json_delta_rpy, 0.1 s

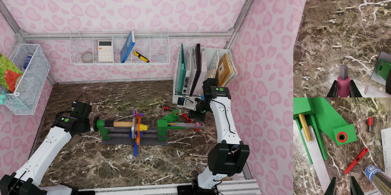R 331 -291 205, 16 31 -94, 94 -35 5, 22. L 306 277 184, 42 31 -85, 27 -94 -22, 17. Camera -88 -45 979, 57 -3 -82, -5 -100 0

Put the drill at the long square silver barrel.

{"right": {"position": {"x": 3.4, "y": -2.5, "z": 0.2}, "rotation": {"roll": 2.0, "pitch": -0.3, "yaw": -2.3}, "grip": 0.17}, "left": {"position": {"x": -0.5, "y": -9.9, "z": 6.2}, "rotation": {"roll": 1.2, "pitch": -0.1, "yaw": -2.8}, "grip": 0.00}}
